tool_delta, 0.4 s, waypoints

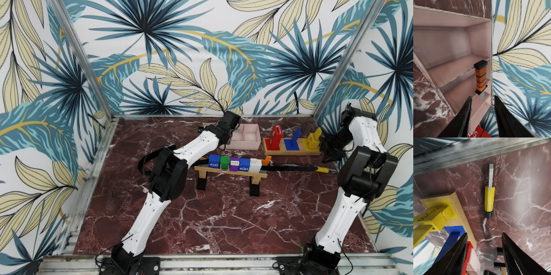R 512 757 523, -10 99 7, -15 5 -99, 54. L 95 756 664, 13 65 75, 9 -76 65, 37. Camera 865, 1 77 63, 100 -1 0

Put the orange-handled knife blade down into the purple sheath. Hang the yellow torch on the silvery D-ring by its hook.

R507507526495499502499 L499502499499499500501
